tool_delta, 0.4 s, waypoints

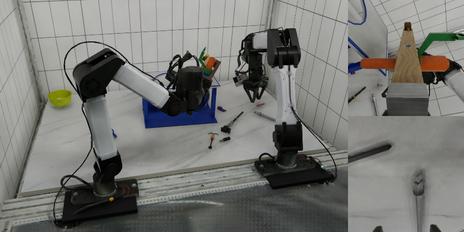R 355 602 1232, 11 99 -11, 77 -1 64, 40. L 100 432 1022, 28 4 96, 35 -94 -6, 24. Camera 685, 0 49 87, 100 0 0

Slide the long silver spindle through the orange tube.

R509513511500494492501 L509508498495499489476
